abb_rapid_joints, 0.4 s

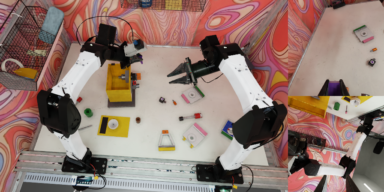R joints 16 105 104 -79 -68 85, 304 -56 290, -18 91 -38, -92 -29 -26, 26. L joints -15 104 97 -39 41 53, 433 77 254, 34 -77 -54, -94 -23 -27, 15. Camera -87 24 853, 48 3 -88, 6 -100 0
T_ROB_R: MoveAbsJ [15.8,104.6,104.1,-78.5,-67.9,85.1], vmax, fine, tool0;
T_ROB_R: g_MoveTo 26.3;
T_ROB_L: MoveAbsJ [-14.7,103.6,97.4,-39.1,41.0,52.6], vmax, fine, tool0;
T_ROB_L: g_MoveTo 15.3;

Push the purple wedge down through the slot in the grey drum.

T_ROB_R: MoveAbsJ [15.3,105.4,105.0,-79.6,-67.9,85.1], vmax, fine, tool0;
T_ROB_R: g_MoveTo 26.6;
T_ROB_L: MoveAbsJ [-6.3,118.0,120.0,-74.1,44.1,71.9], vmax, fine, tool0;
T_ROB_L: g_MoveTo 0.0;
